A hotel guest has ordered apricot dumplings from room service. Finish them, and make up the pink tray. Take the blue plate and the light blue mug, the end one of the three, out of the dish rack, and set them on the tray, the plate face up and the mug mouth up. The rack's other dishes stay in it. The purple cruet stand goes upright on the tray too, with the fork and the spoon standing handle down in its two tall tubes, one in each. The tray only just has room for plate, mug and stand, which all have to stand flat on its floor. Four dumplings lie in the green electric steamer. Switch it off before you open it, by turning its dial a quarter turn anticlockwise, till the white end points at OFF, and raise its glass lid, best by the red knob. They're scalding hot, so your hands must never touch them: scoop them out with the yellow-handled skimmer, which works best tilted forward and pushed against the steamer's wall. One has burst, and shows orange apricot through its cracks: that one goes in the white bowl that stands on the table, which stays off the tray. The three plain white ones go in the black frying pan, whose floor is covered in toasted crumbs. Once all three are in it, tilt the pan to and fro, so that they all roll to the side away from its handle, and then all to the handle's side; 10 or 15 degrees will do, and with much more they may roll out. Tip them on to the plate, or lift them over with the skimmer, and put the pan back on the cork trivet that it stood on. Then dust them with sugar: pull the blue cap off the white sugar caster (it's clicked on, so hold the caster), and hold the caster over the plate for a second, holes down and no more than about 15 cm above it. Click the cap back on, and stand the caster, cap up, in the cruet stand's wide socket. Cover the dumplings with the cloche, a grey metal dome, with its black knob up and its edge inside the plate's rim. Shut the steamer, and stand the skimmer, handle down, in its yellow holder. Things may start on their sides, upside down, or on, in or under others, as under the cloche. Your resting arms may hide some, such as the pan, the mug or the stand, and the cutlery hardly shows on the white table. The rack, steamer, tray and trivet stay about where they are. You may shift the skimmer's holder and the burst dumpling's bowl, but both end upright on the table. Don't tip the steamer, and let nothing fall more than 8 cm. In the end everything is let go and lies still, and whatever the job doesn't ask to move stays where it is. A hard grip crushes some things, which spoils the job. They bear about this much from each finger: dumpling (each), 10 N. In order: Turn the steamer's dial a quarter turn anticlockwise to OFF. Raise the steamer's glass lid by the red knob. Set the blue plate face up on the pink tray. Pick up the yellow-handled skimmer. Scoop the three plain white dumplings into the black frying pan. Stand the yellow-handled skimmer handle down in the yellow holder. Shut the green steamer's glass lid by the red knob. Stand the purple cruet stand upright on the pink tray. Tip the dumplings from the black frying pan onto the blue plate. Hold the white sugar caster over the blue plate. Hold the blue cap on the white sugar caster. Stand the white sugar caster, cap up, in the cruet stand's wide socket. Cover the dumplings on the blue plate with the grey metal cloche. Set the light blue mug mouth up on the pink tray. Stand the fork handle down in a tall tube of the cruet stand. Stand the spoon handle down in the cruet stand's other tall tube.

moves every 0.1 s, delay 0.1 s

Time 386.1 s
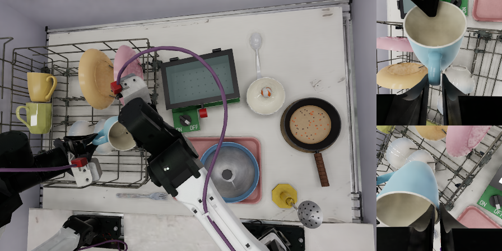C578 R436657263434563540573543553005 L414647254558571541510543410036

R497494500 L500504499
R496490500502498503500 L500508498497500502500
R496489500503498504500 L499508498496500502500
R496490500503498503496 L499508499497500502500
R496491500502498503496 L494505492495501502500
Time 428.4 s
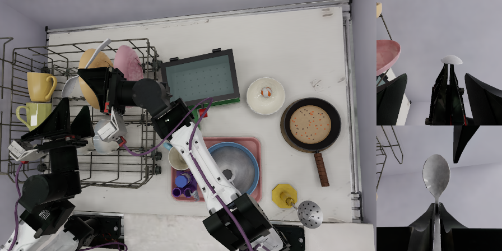C578 R412630289401487507513401503006 L405635273481504598511401506083

R490522504498498497495
R493516502498499498495
R497505500
R500495499
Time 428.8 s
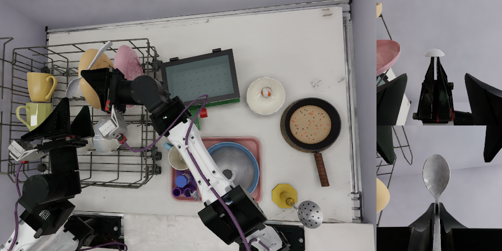C578 R409638290401491506510401506006 L405635273481504598511401506083

R501493499
R502494500
R501495500
R501496500
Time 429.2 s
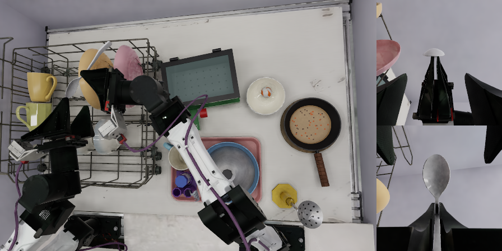C578 R409637290401490505510401505006 L405635273481504598511401506083

R501496499
R501496499
R501496500
R501497500
R501497500
R501497499
R501497500
R501498500
R501498500
R501498500
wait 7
L502497507501503500500
L504496514502505499500
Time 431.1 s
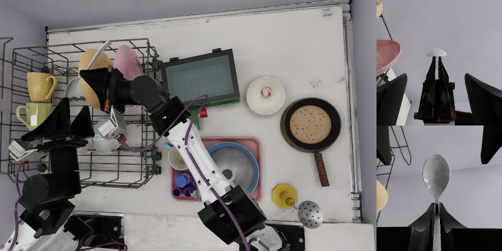C578 R409637290401490505510401505006 L405635273481504598511401506083

L501497520502505500500
L502498523502505500500
L502497521502504499500
L503494516503503499500
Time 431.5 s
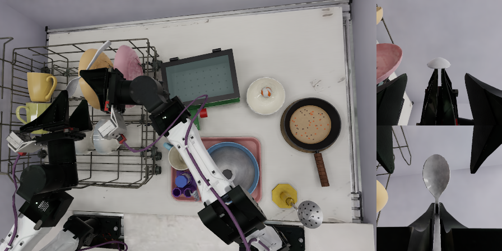C578 R409637290401490505510401505006 L402637279483506598513401508083

L503492513504503498500
L502492512504503498500
L501492512504502499500
L502492511503502499500
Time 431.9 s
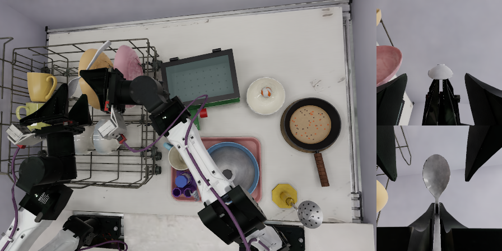C578 R409637290401490505510401505006 L402637282484505599512401507083

L502492510503502499500
L501493511503501499500
L501494509503501499500
L502495507503501499500
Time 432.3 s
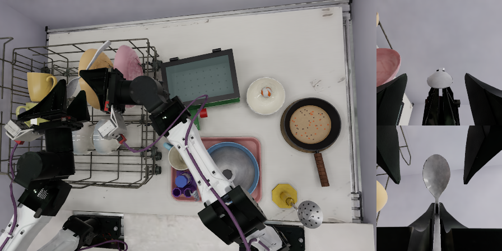C578 R409636290401490505510401505006 L401637284484505599513401508083

L503494504503501498500
L503492503504501498500
L503493503503501498500
L503493503503501498500
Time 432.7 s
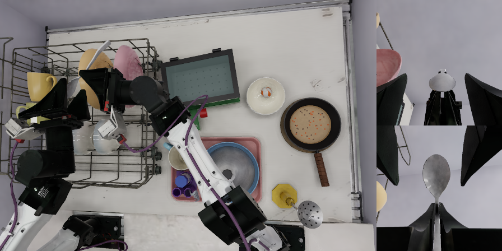C578 R409636290401490505510401505006 L401637285484505599513401507083

L503494503503501499500
L502495502502501499460
L501497501502500499460
L500498501501500500460
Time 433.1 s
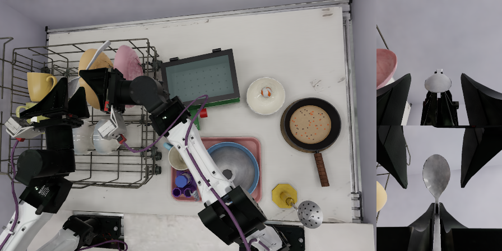C578 R409636290401490505510401505006 L402635285485503599512401505045

L500499500500500500460
L500501500499500500461
L500502500499500500465
L500502500499500500465
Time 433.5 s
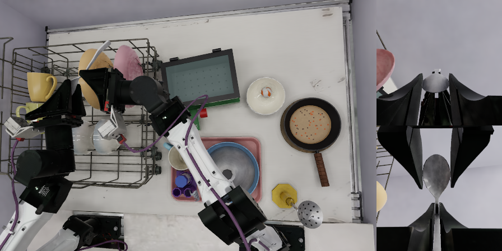C578 R409636290401490505510401505006 L402635286485502599511401504035

L500502500499500500465
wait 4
R500501500500500499518
R500501500500500499518
R500501500500500499516
hold
hold
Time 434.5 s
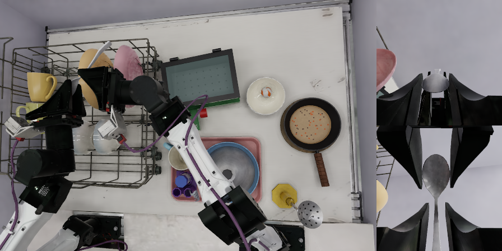C578 R409637290401491505510401505023 L402635286485503599512401505035

hold
hold
R510498497501499501500
R518498496
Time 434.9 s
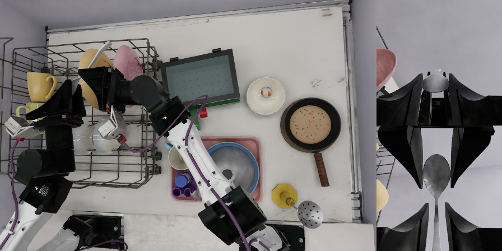C578 R409636290401491505509401505023 L402635286485503599512401505035

R517499495501498501500
R519505497
R517508499
R517510499 L498501500
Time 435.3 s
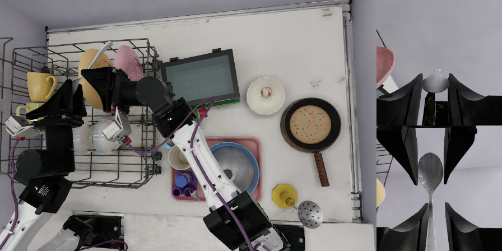C578 R414634289401490505510401503023 L403635285487503599511401504035

R515511499 L498501500
R511512498497498500500 L497501500
R509514497496498499500 L498501500
R509515497496499499500
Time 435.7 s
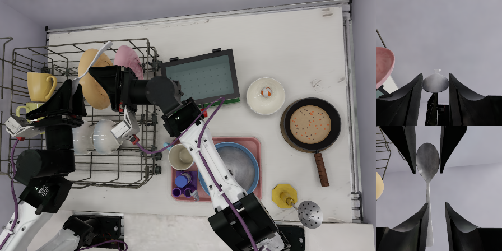C578 R418634289401489505511401501023 L402635286486503599511401504035

R510515498496499499500
R508514499496499499500
R505513499496499499500
R503514499496498499500
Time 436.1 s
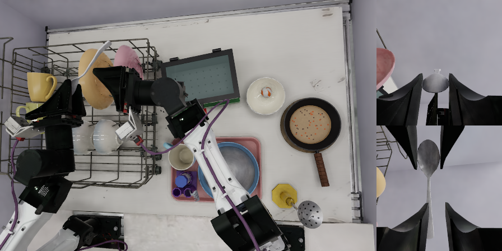C578 R421634289401489506511401501023 L402635286485503599511401505035

R501515498496498499500
R501515499496498499500
R501515499496498499500
R501513500496499499500
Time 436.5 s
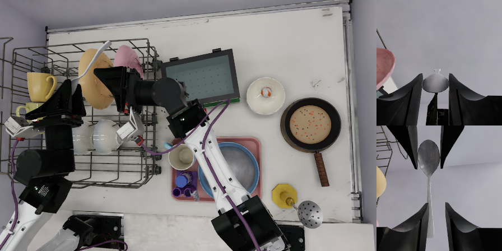C578 R421635288401490505511401503023 L402635286485503599511401505035

R501508500
R500505501
R499503501
R499502501
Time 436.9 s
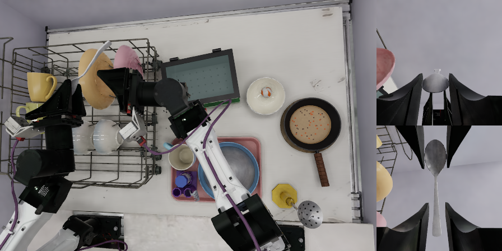C578 R421637288401490505510401505023 L402635286485503599511401505035

R499502501
R499502501
R499502501
R499502501
R499502501
R500502501
R500502501
R499502501
R505504507493503499500
R511505513485507498500
R521502517478511498500
R530496520475515498500
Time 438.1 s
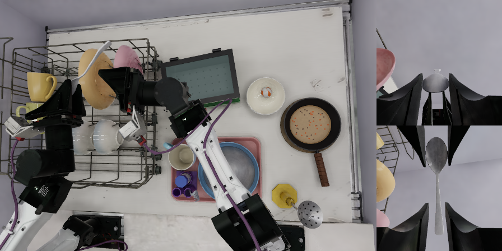C578 R422639290401492509509401514023 L402635286485503599511401505035

R537486517474516499500
R540482514474517500500
R540485510474517501500 L507504495498505507490
R540491509473518501500 L515507490497509514490
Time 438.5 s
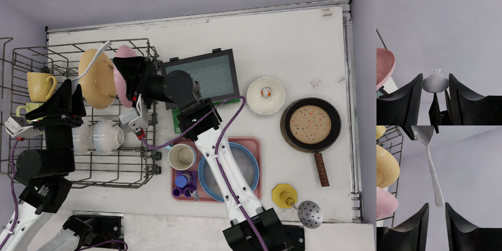C578 R433634295403496525512406533023 L402635286485503599512401505035

R540496507472518501500 L522507482496514519490
R542499506472518502500 L526505475496517521490
R543501502472518502500 L531501469497520521490
R544501500473519503500 L533500467497521522490
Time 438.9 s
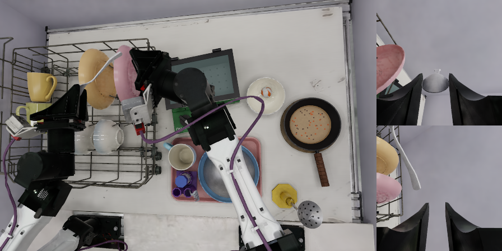C578 R445632298409503541521417551023 L407637281496505600530405506035

R544501496473519504500 L532503467496521522490
R544501493474519504500 L532507467495521523490
R545503490474519505500 L531505467496521523490
R545504489475520505500 L531501467497521523490
